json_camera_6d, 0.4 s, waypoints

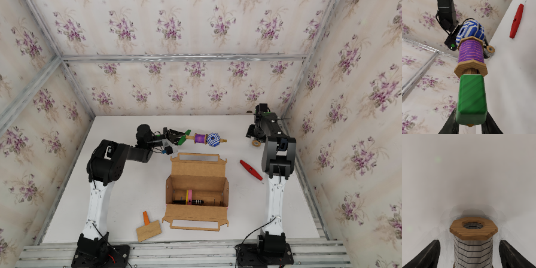R 305 25 1097, 12 38 92, 91 32 -25, 69. L -85 15 974, 98 -15 12, 8 87 48, 26. Camera 885, 1 -65 -76
{"right": {"position": [0.305, 0.025, 1.097], "rotation": [0.390, -0.867, 0.310, 0.913, 0.320, -0.252], "gripper": 0.069}, "left": {"position": [-0.085, 0.015, 0.974], "rotation": [0.175, 0.463, -0.869, 0.077, 0.874, 0.481], "gripper": 0.026}}

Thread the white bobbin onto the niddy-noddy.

{"right": {"position": [0.307, 0.031, 1.103], "rotation": [0.380, -0.869, 0.318, 0.917, 0.309, -0.253], "gripper": 0.069}, "left": {"position": [-0.085, 0.015, 0.974], "rotation": [0.176, 0.463, -0.869, 0.077, 0.873, 0.481], "gripper": 0.000}}
